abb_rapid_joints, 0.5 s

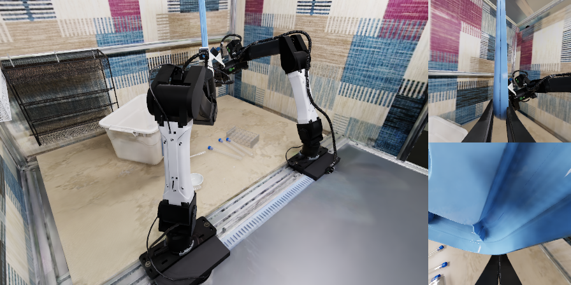R joints -5 116 100 -27 -59 -44, 518 -200 238, 44 82 -36, 89 -44 8, 0. L joints -51 101 56 71 -12 2, 347 -63 353, 73 -55 41, -63 -77 7, 19. Camera -327 460 564, 65 -54 -54, -64 -77 0
T_ROB_R: MoveAbsJ [-4.7,116.1,99.9,-26.7,-58.6,-44.5], vmax, fine, tool0;
T_ROB_R: g_MoveTo 0.0;
T_ROB_L: MoveAbsJ [-50.7,101.2,56.1,71.2,-12.5,2.1], vmax, fine, tool0;
T_ROB_L: g_MoveTo 18.7;

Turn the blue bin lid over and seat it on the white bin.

T_ROB_R: MoveAbsJ [-2.9,117.6,100.1,-31.0,-58.1,-44.6], vmax, fine, tool0;
T_ROB_L: MoveAbsJ [-50.2,96.3,52.1,68.3,-6.9,9.9], vmax, fine, tool0;
T_ROB_L: g_MoveTo 0.0;
